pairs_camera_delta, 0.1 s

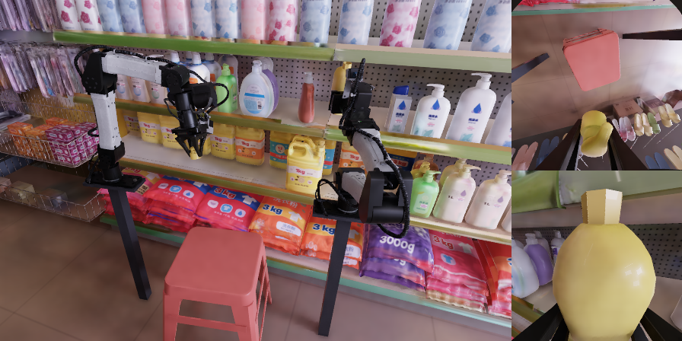R 295 -264 1051, 1 -63 78, 100 0 0, 62. L -197 -56 1007, 14 94 32, 90 2 -44, 33. Camera 774, 0 -86 -51

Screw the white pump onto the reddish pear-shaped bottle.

R: position x=-57 y=+36 z=+14 rotation rx=-8.0 ry=-11.5 rz=-7.9 grip=-41 | L: position x=+1 y=+0 z=-1 rotation rx=-0.4 ry=+0.0 rz=-0.3 grip=-10
